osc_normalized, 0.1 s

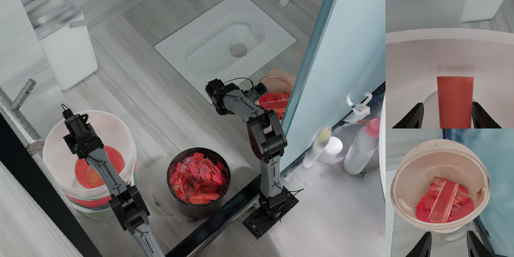R 298 -432 334, -22 -81 -55, -96 27 0, 43. L 644 136 312, 66 -9 -74, -13 -99 0, 57. Camera -224 349 1874, 35 -31 -89, -66 -75 0

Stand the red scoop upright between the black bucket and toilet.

[0.000, 0.000, 0.000, 0.000, 0.000, 0.000, 0.09, 0.000, 0.000, -0.002, 0.000, 0.000, 0.000, -0.21]
